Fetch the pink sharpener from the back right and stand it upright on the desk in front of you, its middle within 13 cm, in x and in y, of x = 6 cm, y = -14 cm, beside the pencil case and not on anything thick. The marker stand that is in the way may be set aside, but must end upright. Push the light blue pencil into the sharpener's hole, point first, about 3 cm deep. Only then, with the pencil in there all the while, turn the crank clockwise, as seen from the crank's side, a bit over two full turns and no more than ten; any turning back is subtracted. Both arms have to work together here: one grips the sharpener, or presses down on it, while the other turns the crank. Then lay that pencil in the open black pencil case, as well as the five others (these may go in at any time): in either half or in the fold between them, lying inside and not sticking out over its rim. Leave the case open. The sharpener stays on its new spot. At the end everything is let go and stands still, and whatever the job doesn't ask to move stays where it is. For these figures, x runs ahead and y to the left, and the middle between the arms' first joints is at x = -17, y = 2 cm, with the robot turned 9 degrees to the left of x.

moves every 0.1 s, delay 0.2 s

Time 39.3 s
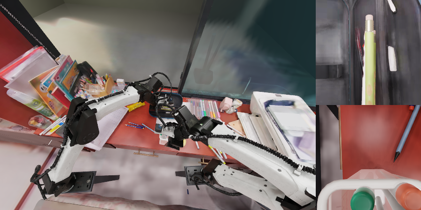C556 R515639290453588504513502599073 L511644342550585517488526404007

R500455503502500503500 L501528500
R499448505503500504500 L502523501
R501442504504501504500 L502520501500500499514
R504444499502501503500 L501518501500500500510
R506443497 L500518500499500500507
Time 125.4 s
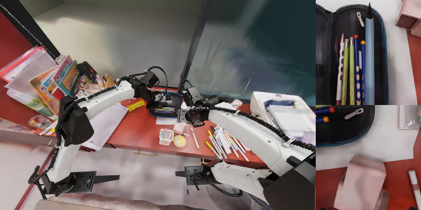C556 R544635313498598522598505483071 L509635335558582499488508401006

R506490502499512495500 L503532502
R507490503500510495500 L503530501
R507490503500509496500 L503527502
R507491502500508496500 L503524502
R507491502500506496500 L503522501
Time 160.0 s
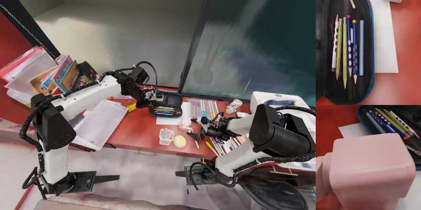C556 R554651312416534542545502589093 L496627331556583498488505401016

R507489494508505494500
R504480495513503490500
R503474495517503487500
R505471496519503485500
R505472496520504485500
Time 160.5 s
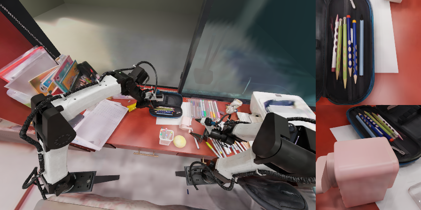C556 R557644312422535551550487585093 L496627331556583498488505401016

R505474496519504485500
R504475495518503485500
R506474497518503485500
R506475497518504486500
R504483497514503489500
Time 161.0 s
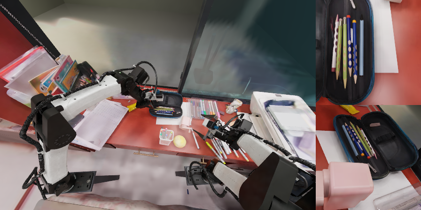C556 R560630311431533565547453575093 L496627331556583498488505401016

R503490497510502492500
R502499499504501496500
R502504499502501498500
R502504499
R502504499
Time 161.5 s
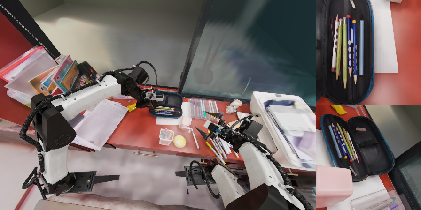C556 R560623311435531570544440567093 L496627331556583498488505401016

R502504499
R501505500
R501504500
R501503500
R502500502502501497500
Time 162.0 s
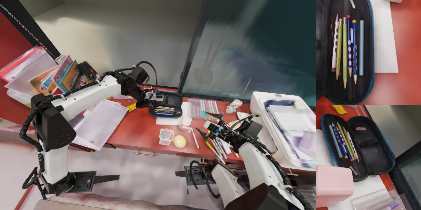C556 R560624310435531570545441567093 L496627331556583498488505401016

R502499502502501497500
R502500502
R502501501
R501502501
R501502500
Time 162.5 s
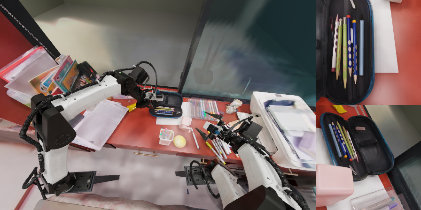C556 R560624310436530571543438565093 L496627331556583498488505401016

R501502500
hold
hold
hold
hold
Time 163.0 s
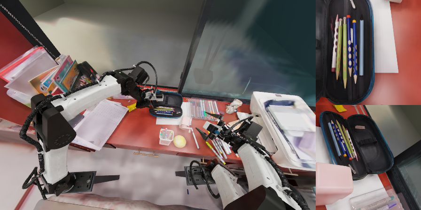C556 R561624311437531571543438565093 L496627331556583498488505401016

hold
hold
hold
hold
hold
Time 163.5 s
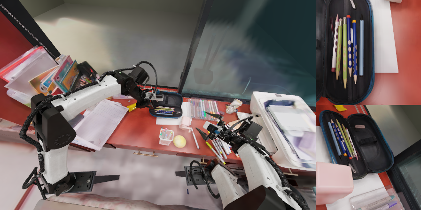C556 R561624311437531571543438565093 L496627331556583498488505401016

hold
hold
hold
hold
hold
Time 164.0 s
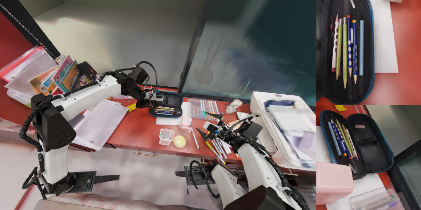C556 R561624311437531571543438565093 L496627331556583498488505401016

hold
hold
hold
hold
hold
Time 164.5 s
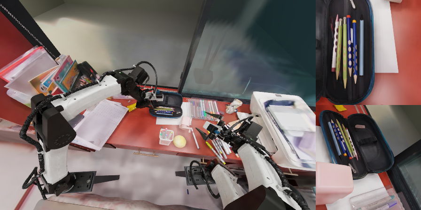C556 R561624311437531571543438565093 L496627331556583498488505401016

done
